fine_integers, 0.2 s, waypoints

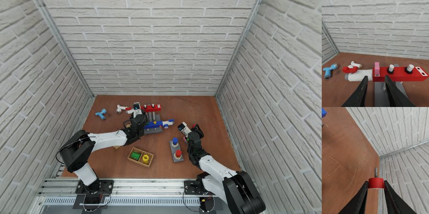R 312 -290 144, 93 -28 -25, 8 -51 85, 32. L 402 75 203, 98 14 -17, 14 -99 1, 34. Camera -140 -73 889, 64 1 -77, 1 -100 0
31208,-28960,14364,18590,7767,12010,3190,40195,7543,20310,-23382,-1735,-19621,3417

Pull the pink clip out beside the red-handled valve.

31206,-28979,14359,18595,7754,11999,0,42674,7418,19782,-23436,-1614,-19679,3370
